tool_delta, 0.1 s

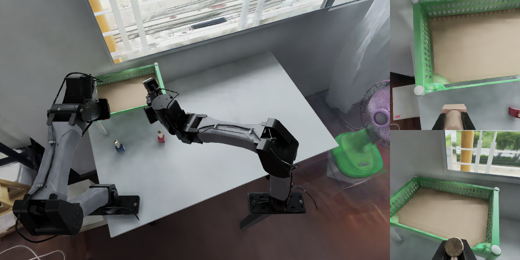R -165 683 495, -54 29 79, 83 2 56, 14. L -343 700 461, -11 80 60, 99 1 17, 17. Camera 937, -1 88 47, 100 1 0

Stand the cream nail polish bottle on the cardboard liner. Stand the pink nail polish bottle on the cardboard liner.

R493470527509495494486 L532515513489505512483
